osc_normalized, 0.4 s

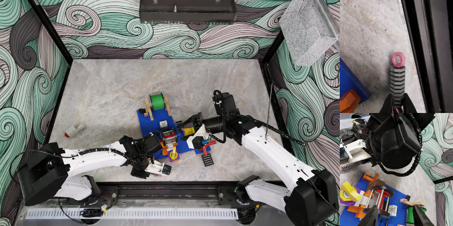R 194 -48 216, -5 91 -41, 64 35 69, 46. L 96 83 34, -9 -19 -98, -96 26 4, 16. Camera -90 0 890, 48 -1 -88, 0 -100 1

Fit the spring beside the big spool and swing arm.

[-0.009, 0.005, -0.006, 0.002, 0.000, -0.004, 0.02, -0.054, -0.025, 0.117, -0.040, 0.197, 0.139, 1.00]
